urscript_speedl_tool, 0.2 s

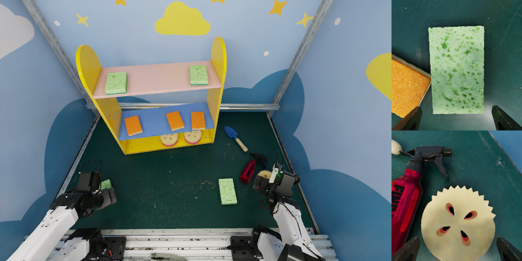R 350 747 290, 24 77 59, 93 0 -38, 92. L -393 759 216, -18 94 30, 88 1 48, 86. Camera 800, 1 78 63, 100 -2 0

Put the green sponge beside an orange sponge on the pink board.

speedl(in_tool([-0.001, 0.000, 0.003, -0.01, -0.02, 0.00]), a=5) # right
rq_move(0) # right
speedl(in_tool([-0.061, -0.021, 0.076, 0.08, -0.14, -0.01]), a=5) # left
rq_move(20) # left
